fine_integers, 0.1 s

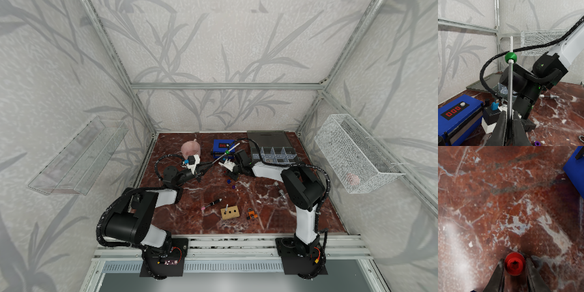R 377 13 21, 28 57 -78, 90 -45 -1, 20. L 317 99 216, 40 -91 11, -92 -40 0, 6. Camera -45 55 798, 63 1 -77, 0 -100 -1
37716,1266,2083,-22670,-14008,-8019,2030,31715,9899,21566,14106,-9211,15676,564

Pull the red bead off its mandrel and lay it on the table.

37269,936,1028,-22884,-14016,-7924,0,31714,9900,21568,14095,-9217,15689,0
